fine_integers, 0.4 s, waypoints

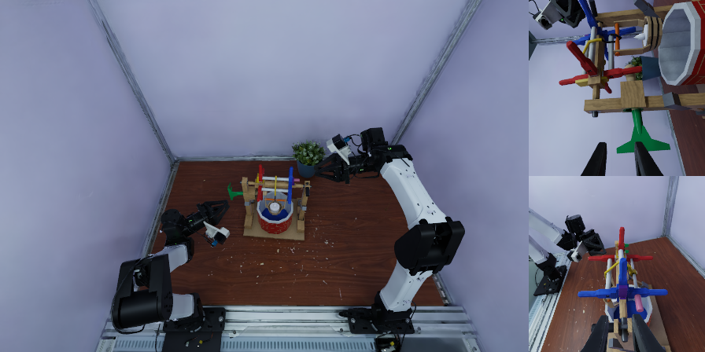R 374 -108 340, 4 96 -28, 98 -10 -18, 25. L 322 211 215, 58 -82 2, 8 3 -100, 28. Camera -104 50 895, 64 3 -77, 1 -100 -3
37397,-10763,33978,-15477,-12271,-9746,2459,32190,21063,21466,-5024,18441,-18357,2778

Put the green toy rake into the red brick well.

35849,-12008,34577,-15343,-12201,-9509,2582,32090,23345,19272,-6743,18609,-18192,2822
